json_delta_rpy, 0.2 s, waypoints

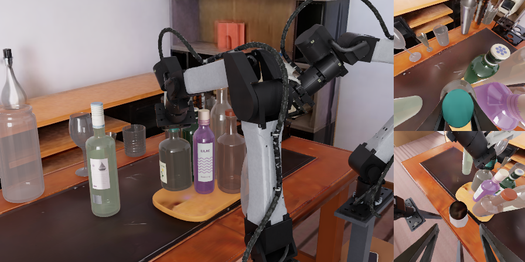R 184 -25 283, 52 55 -65, 73 -68 1, 70. L 450 60 207, 59 -46 -66, -59 -81 3, 33. Camera -349 820 594, 64 -69 -34, -73 -68 -1

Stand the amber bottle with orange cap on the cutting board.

{"right": {"position": {"x": 16.0, "y": 17.1, "z": -13.8}, "rotation": {"roll": 1.0, "pitch": -0.3, "yaw": 0.2}}, "left": {"position": {"x": 4.5, "y": -3.9, "z": -9.1}, "rotation": {"roll": 0.0, "pitch": -0.7, "yaw": 1.1}, "grip": 0.00}}
